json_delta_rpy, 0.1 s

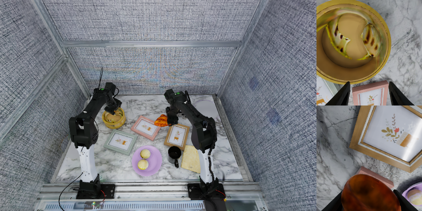R 396 -122 123, 6 12 -99, -100 -6 -6, 73. L 483 257 130, 27 -3 -96, 84 -48 25, 57. Camera -129 -41 896, 65 0 -76, -1 -100 0

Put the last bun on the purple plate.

{"right": {"grip": 0.42}, "left": {"position": {"x": 6.3, "y": 6.4, "z": -2.3}, "rotation": {"roll": -0.3, "pitch": 0.4, "yaw": 1.6}, "grip": 0.59}}
